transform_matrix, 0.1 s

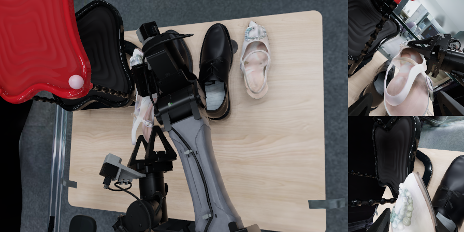R 472 116 234, 35 76 -55, 40 -65 -65, 47. L 314 98 228, 98 18 -11, 21 -71 67, 92. Camera 300 -199 867, 9 34 -94, 3 -94 -34
right matrix: 0.849 0.398 0.347 0.472 -0.005 -0.651 0.759 0.116 0.528 -0.646 -0.551 0.234; gripper: 0.047
left matrix: -0.039 0.210 0.977 0.314 0.679 -0.712 0.180 0.098 0.733 0.671 -0.114 0.228; gripper: 0.092

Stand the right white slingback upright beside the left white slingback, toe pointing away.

right gripper: 0.004
left matrix: -0.063 0.150 0.987 0.338 0.707 -0.691 0.150 0.093 0.704 0.707 -0.063 0.249
